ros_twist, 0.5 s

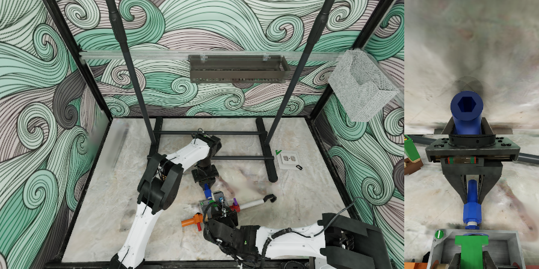R 211 14 82, 81 24 -54, 28 -96 -1, 17. L 317 45 25, -28 -9 -96, 28 -96 1, 20. Camera -52 74 844, 63 -1 -78, -1 -100 1

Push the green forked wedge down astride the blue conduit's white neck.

right_twist: {linear: {x: 0.000, y: -0.001, z: -0.016}, angular: {x: 0.00, y: 0.00, z: 0.00}}
right_gripper: {position: 0.000}
left_twist: {linear: {x: 0.001, y: 0.000, z: 0.002}, angular: {x: -0.01, y: 0.00, z: 0.00}}
left_gripper: {position: 0.000}
